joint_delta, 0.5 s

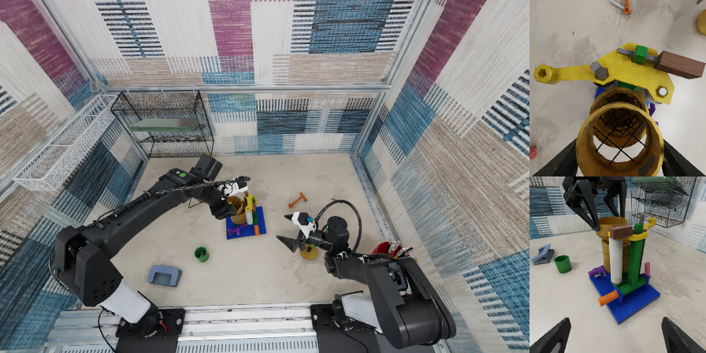R joints 7 78 10 54 -56 -11, 256 -129 128, 42 89 -14, 90 -43 -2, 82. L joints -31 97 85 -53 15 33, 328 58 168, 19 -43 -88, -92 -39 -1, 70. Camera -45 -60 794, 62 -1 -78, -3 -100 -1

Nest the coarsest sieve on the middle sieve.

R500500500500500500501 L499500500517497499459
